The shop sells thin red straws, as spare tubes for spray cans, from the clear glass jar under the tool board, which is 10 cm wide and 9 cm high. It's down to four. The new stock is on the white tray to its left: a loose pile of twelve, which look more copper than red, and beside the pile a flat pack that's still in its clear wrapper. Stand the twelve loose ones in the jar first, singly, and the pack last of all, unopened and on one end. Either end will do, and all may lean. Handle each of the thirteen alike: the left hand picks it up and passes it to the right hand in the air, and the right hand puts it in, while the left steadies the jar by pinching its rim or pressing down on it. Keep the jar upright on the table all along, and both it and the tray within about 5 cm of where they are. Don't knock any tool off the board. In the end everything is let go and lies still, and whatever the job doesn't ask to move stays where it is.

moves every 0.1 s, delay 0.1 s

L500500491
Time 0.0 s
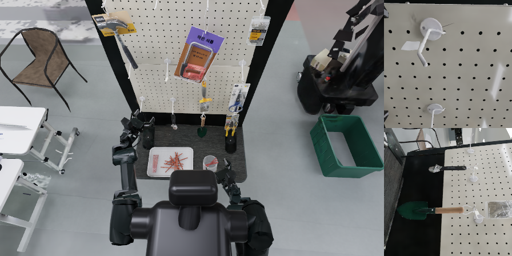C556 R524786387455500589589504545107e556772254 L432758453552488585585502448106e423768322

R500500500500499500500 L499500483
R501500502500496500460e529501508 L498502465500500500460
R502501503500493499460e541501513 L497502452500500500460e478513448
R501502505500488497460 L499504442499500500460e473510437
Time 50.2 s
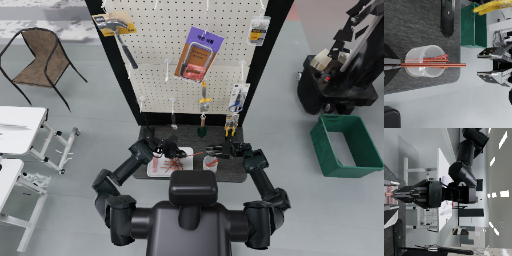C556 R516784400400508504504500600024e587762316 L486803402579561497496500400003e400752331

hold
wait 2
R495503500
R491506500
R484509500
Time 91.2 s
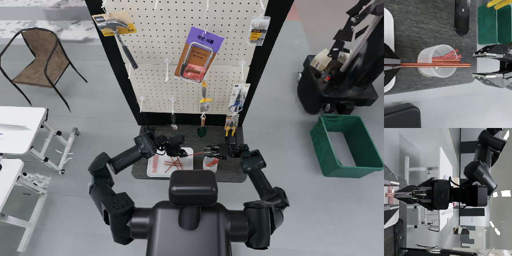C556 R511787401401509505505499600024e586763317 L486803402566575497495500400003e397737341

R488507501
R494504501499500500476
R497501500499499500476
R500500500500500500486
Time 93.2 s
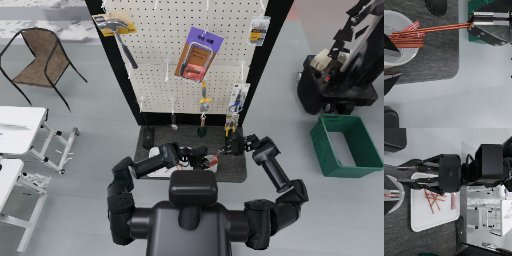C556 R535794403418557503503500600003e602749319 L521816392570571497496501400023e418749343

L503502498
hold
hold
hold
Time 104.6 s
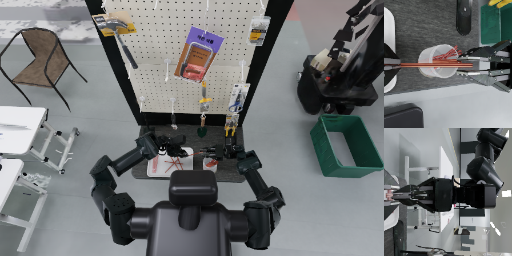C556 R507790401401509505505500600014e583764318 L487803402564577497495500400003e399741340

hold
L500500500500500500521
L500500500500500500521
L499498500500500500516
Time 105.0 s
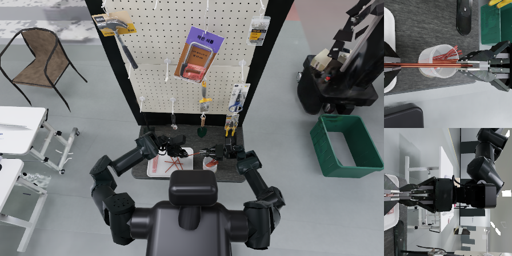C556 R507790401401509505505500600003e583764318 L487803402564577497495500400013e399740340

L497496500500500500505
R509501500500500495498 L499496500
R518502500499499491498 L501497498
R532503501500499485498 L522507492500500498500
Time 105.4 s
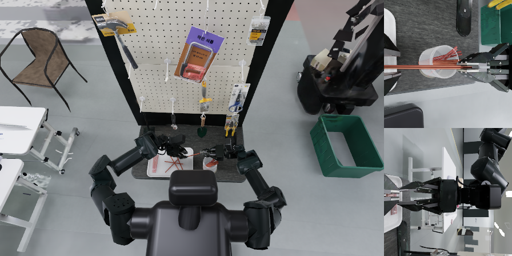C556 R507791400401512504505500600003e584763318 L486802402564577497496500400023e398740339

R538503501500499480498 L540516487500500497500
R541501502500500478498 L553525479498501496500
R540501502500499479498 L555528479498501496500
R536501501500499482498 L555528479498501497500
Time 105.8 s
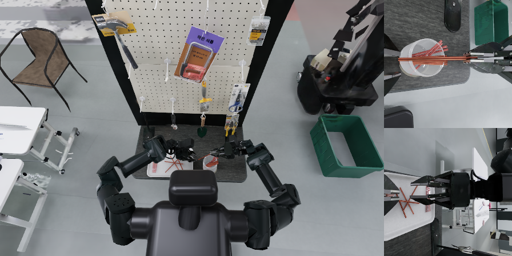C556 R525793401409541503504500600003e597755317 L502807398568574498496501400023e406746341

R532501501500499484498 L555527479499501497500
R518500500500499490498 L540520484
R506498501500500497498 L525514487498501498500
L510507495e509508496
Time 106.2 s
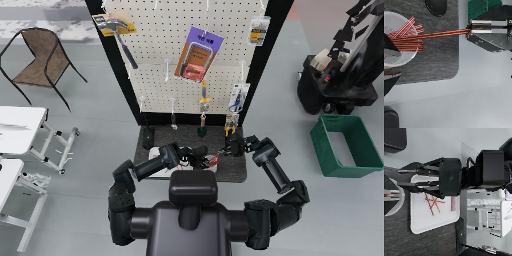C556 R535794401418557502503500600003e603749318 L520815392570571497495501400023e418752341

L503505496
L501502498
L501502498
L500502498
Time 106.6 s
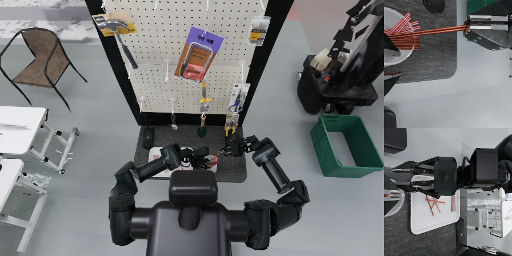C556 R535794401418557502503500600003e603749318 L522817392571570497495500400023e420754340

L500502498
L500502498
hold
hold
hold
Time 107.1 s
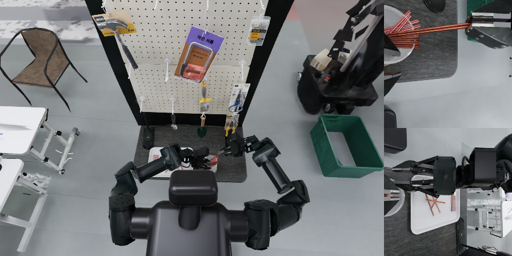C556 R535794401418557502503500600003e603749318 L522817391571570497495500400023e421754340

hold
L503507500
L506513500
L508519498
L508522498
L504515498500499501476
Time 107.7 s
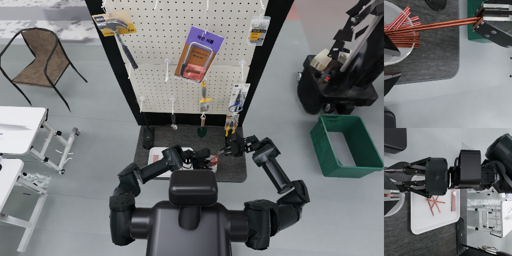C556 R535794401418557502503500600003e603749318 L525822392571570497495500400023e424756340

L501507499500499501476
R500505500 L501501500500500500487
R500510500
R497521499
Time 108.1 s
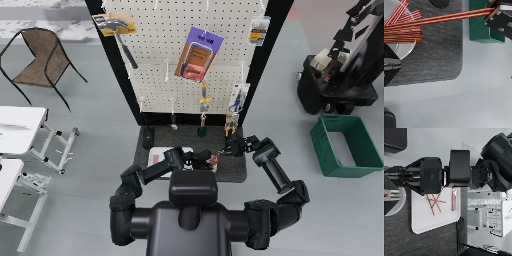C556 R535795401418557503503500600003e602749318 L525825391571571497496500400003e426756339

R494530498
R490537498
R487540499
R485535498
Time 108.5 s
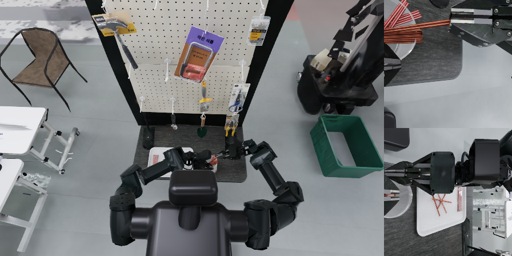C556 R533806401418557503503499600003e598753319 L525825391571571497496500400003e426756339

R486528498
R490518499
R492513499
R496506501501500500522
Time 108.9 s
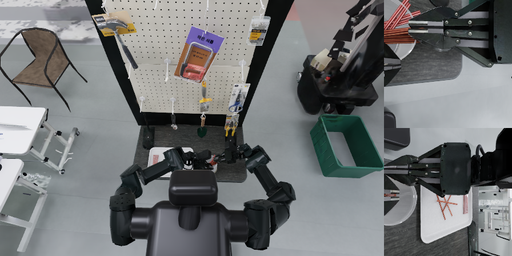C556 R529816401418557502503500600003e592757321 L525825391571571497496500400003e426756339

R497503500501500500522
R498501500500500500517 Le498496504
R498500499500499500505 Le498496504
R498500499 L498501501
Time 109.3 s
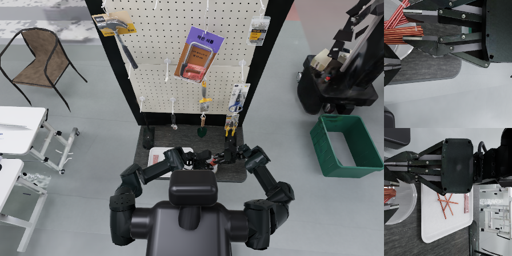C556 R528817401418557503503500600023e591757321 L526825391571570496496499400003e426756340

R498500500 L498501502
L498501501
hold
R502497499 L499500500500500500521
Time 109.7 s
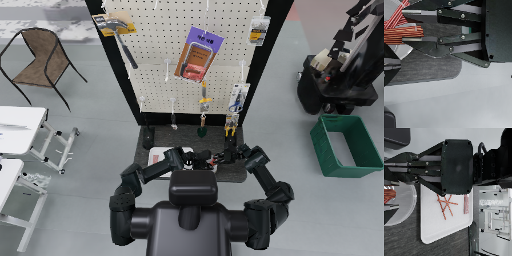C556 R528817401418557502503500600024e591757321 L526825391571571497496500400003e426756340

R506493499 L500500500500500500521
R510486499500501502500 L499493500500500500516
R512480500500501505500 L499485501
R509474499500501512500 L496477502
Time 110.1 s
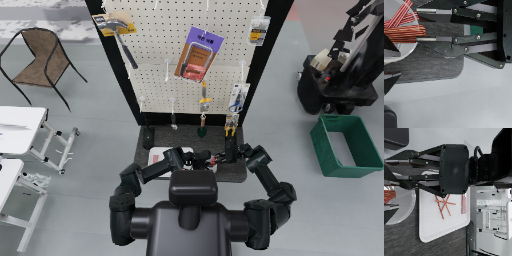C556 R530813401417556502503500600024e593756320 L524825391570571497496499400022e424755340

R505470498501501517500 L493473502
R505472497501501519500 L477480503501501500500
R503472498501501520500 L463488503501501501500
R502473499500502519500 L443495505501502507491
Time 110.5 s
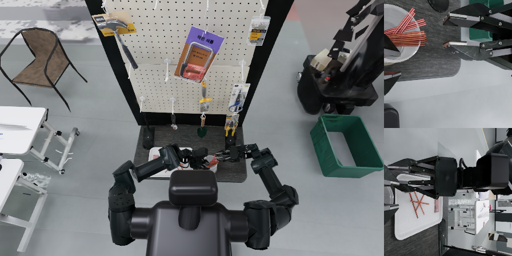C556 R531801400406533503503499600024e594757317 L517818391570572496496499400023e417752340

R503473498500502519500 L433496505501504510491
R503481498501501513500 L428497515502504513493
R502490499500501508500 L427498521502504514500
R501494501500501504500 L429504528503504514500
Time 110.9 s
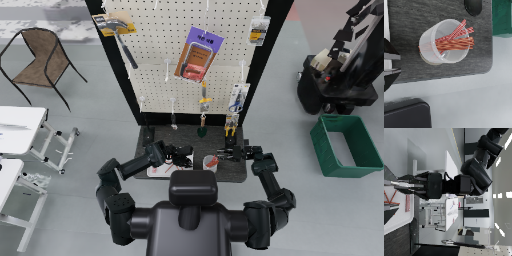C556 R532791399401511504504500600024e592760316 L490818394557582494491499400014e403745339

L427513531503504515500
L428523531502504515500
L429528532503504514500e508500505
L444530527502503512500e516506507
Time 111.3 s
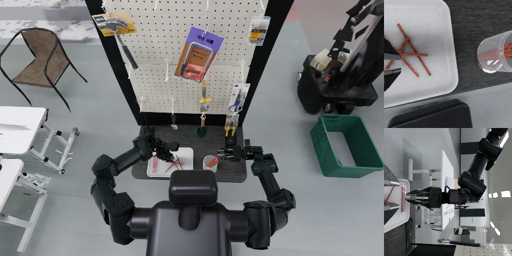C556 R532790399401509505505500600024e591760316 L459825406538592494484500401014e400739341

L461530522501502509500
L482519513500501505500
L494507506
L502500503
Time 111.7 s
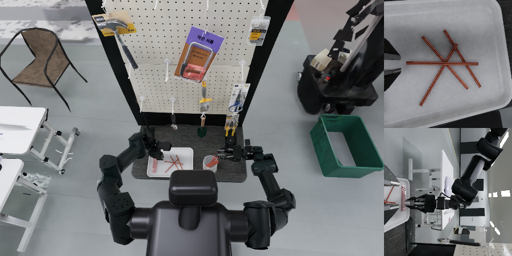C556 R532790399401509505505500600024e591760316 L444835413527596495482500402014e406741344

L502500501
L503499501
L503498500
L503498500
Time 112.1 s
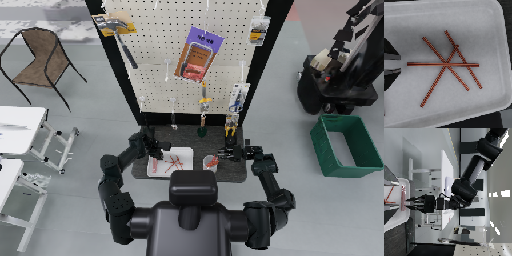C556 R532790399401509505505500600024e591760316 L444835414527596495482500402014e407741344

L503499501
L502499501
hold
hold
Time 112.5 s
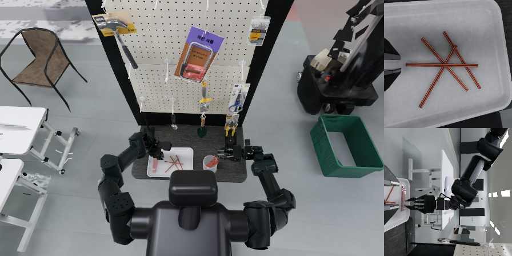C556 R532790399401509505505500600024e591760316 L445835414527596495482500402014e407741345

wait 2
L505503499
L509506498
L515513497
L516519495
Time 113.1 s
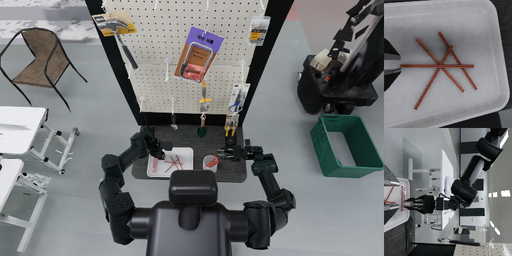C556 R532790399401509505505500600024e591760316 L447835414527596495481500402014e408742345

L513521494
L508520495
L503516497
L501512498
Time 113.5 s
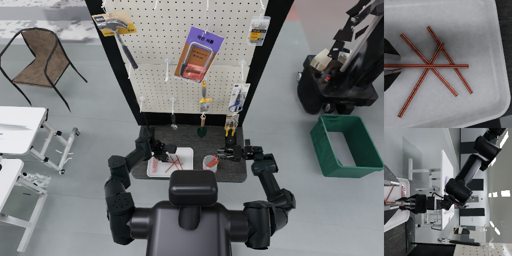C556 R532790399401509505505500600024e591760316 L452842413527596495481500402014e414745346

L499507499500500500486
L499504498500500500486
L500503498500500500494
L500503498
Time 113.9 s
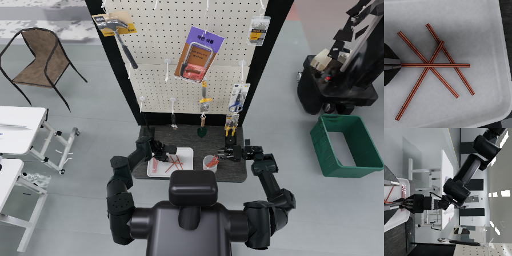C556 R532790399401509505505500600024e591760316 L452844413527596495481500402003e417746346

L499503498
L499503498
L499502498
L499502498
L499502498
L499502498
L499496498
L500490498
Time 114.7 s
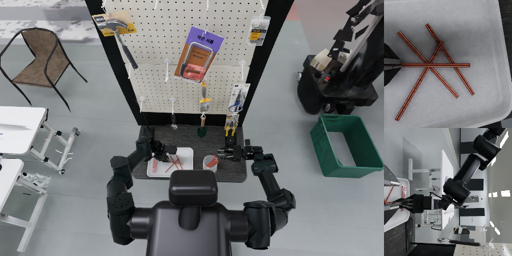C556 R532790399401509505505500600024e591760316 L452844413527596495481500402003e416746346

R496499500 L504477497
R492498500 L509466497
R484495500 L528450491500499494498
R477494501 L546440483499497489498
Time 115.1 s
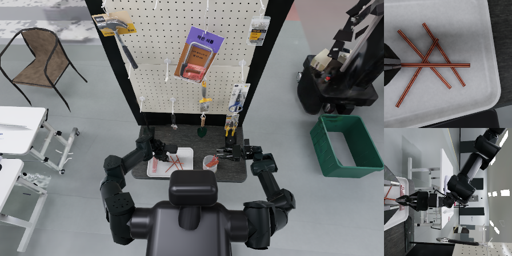C556 R530789399401509506506500600024e591760315 L455835410528596494482499402003e408743344

R473492500 L555438481499496482498
R473492501 L557440483499494477498
R476492501 L549449490498492477498
R478493500 L545453496499493477498
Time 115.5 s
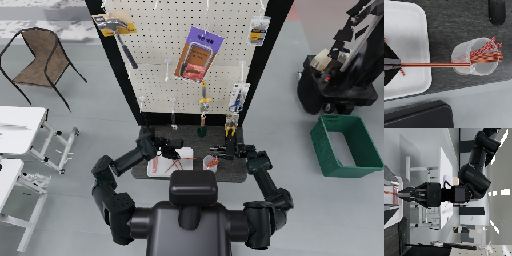C556 R521787400401509506506500600024e590761316 L474815403549587494489500401003e399740340

R487496500 L525472500500496486498e500510492
R494498499 L508489500500499495498e501508495
L503497499
L502497500
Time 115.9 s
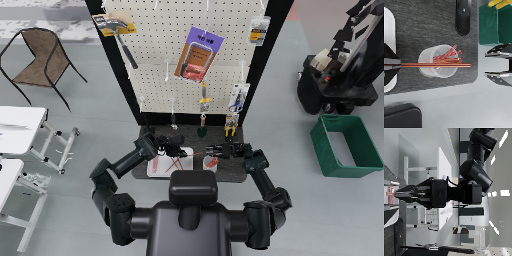C556 R516785401401508505505500600024e589762316 L486803402566575497495500400003e399744337

L501498501
L501498501
L501498501
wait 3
R495503500
R491506500
R484509500
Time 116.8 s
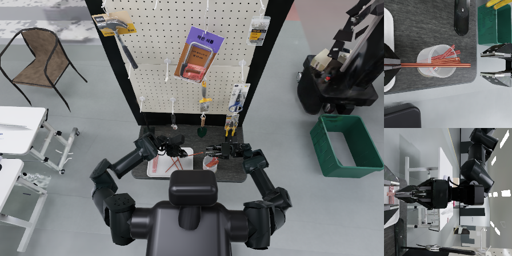C556 R515786400401509505505500600024e588762317 L486802402566575497495500400003e399744337

R481512501
R483510500
R488508500
R494504500500499500476
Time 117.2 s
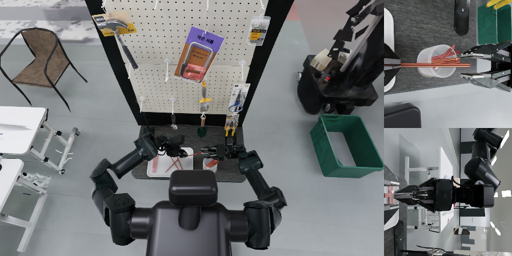C556 R508790400401509505505500600024e584764318 L486802402566575497495500400003e399744337

R497501500500499500476
R499500501500500500487
hold
L500500500500499500522
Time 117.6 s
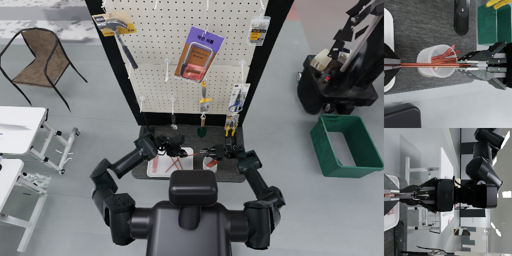C556 R507790401401509504504500600003e583764318 L486802402566575497495500400003e399744337

L500499500500499500522
L498498499500500500516
L496497499
R509501501500500495498 L498496499
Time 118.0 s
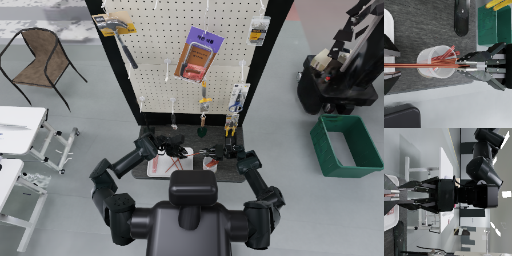C556 R507790401401509504504500600003e583763318 L486802402566575497496500400023e399744337

R518502502500500490498 L501496498
R531501504500500485498 L521507493500500499500
R537502504500499481498 L540517488500500498500
R541502506500499479498 L555525480498501497500
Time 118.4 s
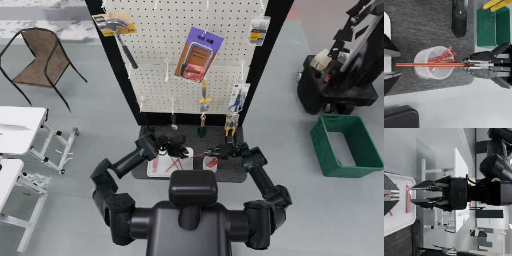C556 R516792401404526504504501600003e590759318 L491802401567574499496501400023e401745337

R541501505500499479498 L556528479498500497500
R536501504500499481498 L556528479
R532500504500499483498 L555529479499501498500
R517499502500499491498 L540520484
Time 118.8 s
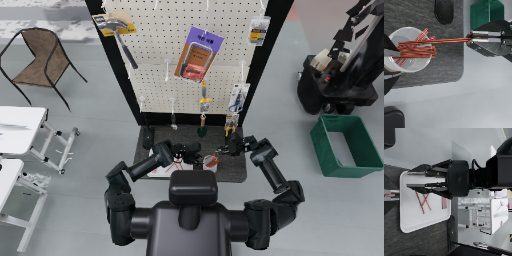C556 R532794403415553503503500600003e599751319 L513812395570572498496501400023e414752339

R506498501501499497498 L525514488
L510507496
L503504497
L499503499
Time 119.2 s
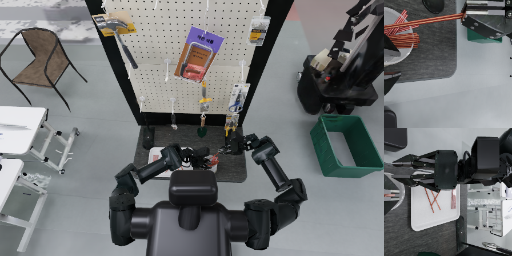C556 R535794404418557502503500600003e601749320 L523816391571571497495501400023e421756339

L500502498
L500502498
L500502499
hold
hold
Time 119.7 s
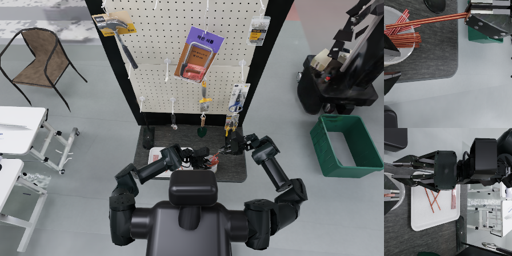C556 R535794404418558502502499600003e601749320 L522817391570571497495500400023e422756339

hold
L503507499
L506513499
L507520498
L507522499
L504515499499499500477
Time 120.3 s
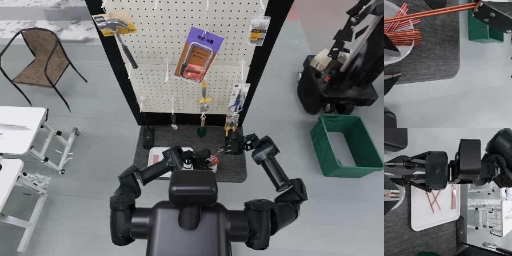C556 R535794404418558502502499600003e601749320 L525823391570571497495501400023e425757338

L501506500499499500477
R500505500 L500501501500500499487
R500509500
R498521500
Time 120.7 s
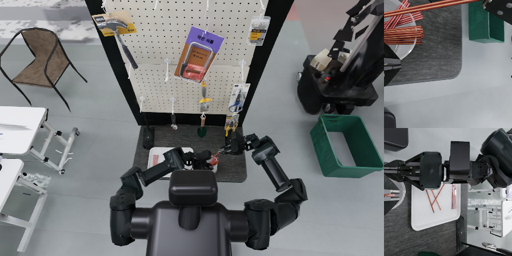C556 R535795404418558502502499600003e601749320 L526825391571571497496500400003e427758338

R495530499
R491538499
R488540500
R487535499
